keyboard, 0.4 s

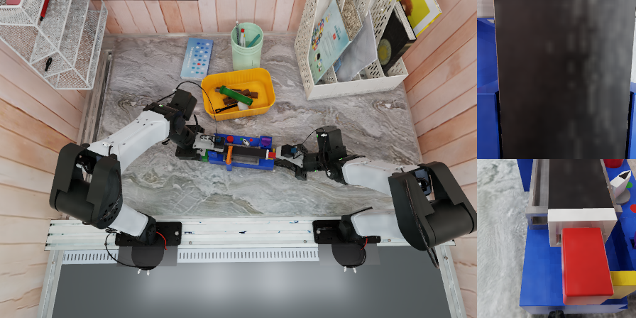R 120 782 233, -84 53 11, 14 0 99, 0. L -132 772 274, 29 96 -3, -12 0 -99, 56. Camera 808, -1 95 30, 100 1 0

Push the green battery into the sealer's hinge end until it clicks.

R> d2 r1 L> a5 f2 s1 l1 x11
